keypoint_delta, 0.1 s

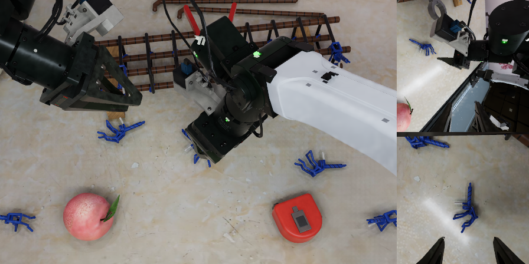R 23 641 324, -26 96 10, 70 12 71, 64. L -96 478 300, 78 61 -10, 59 -78 -21, 30. Camera 710, -1 88 47, 100 1 0

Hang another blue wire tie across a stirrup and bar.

R498502500497500497502501504 L500500500500500500500500500
